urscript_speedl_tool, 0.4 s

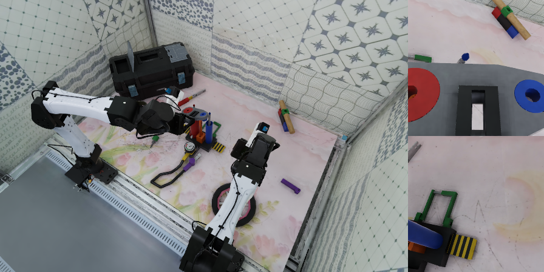R 144 753 455, -3 59 81, 89 39 -25, 34. L -57 678 507, 68 54 50, 73 -42 -54, 30. Camera 964, 0 84 55, 100 0 0

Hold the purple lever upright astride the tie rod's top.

speedl(in_tool([-0.017, 0.081, 0.019, -0.32, -0.34, -0.53]), a=5) # right
rq_move(160) # right
speedl(in_tool([-0.019, -0.006, 0.017, 0.39, 0.11, 0.47]), a=5) # left
rq_move(255) # left
